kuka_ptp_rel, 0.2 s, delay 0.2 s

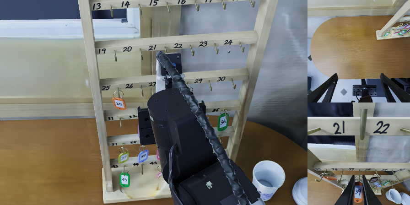R joints 31 97 96 -20 24 8, 472 -20 368, 94 11 -32, 11 -99 1, 18. L joints 14 77 99 -84 6 12, 272 278 321, 48 1 -88, 1 -100 -1, 93. Camera -4 4 949, 62 -1 -78, 0 -100 1

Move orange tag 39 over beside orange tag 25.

R: PTP_REL {A1 -0.42, A2 -0.39, A3 0.14, A4 -0.19, A5 -0.64, A6 -0.09}
R: GRIP(13.7)
